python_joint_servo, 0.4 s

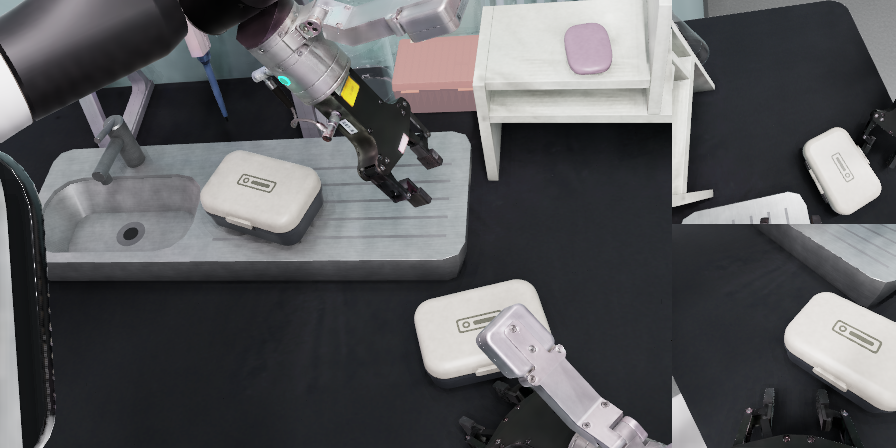R joints 40 71 -92 -114 50 -1 -5, 326 -116 25, 49 65 -58, 80 -60 0, 40. L joints -88 14 95 -55 -38 25 -64, 505 -45 157, -6 -50 -86, -99 12 0, 41. Camera -5 -189 760, 57 28 -77, 18 -96 -22
right.servo_j([0.692, 1.234, -1.599, -1.987, 0.873, -0.025, -0.091])
right.gripper.move(0.040)
left.servo_j([-1.530, 0.246, 1.653, -0.965, -0.656, 0.440, -1.117])
left.gripper.move(0.041)

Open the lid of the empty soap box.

right.servo_j([0.727, 1.231, -1.574, -2.006, 0.907, 0.023, -0.078])
left.gripper.move(0.040)
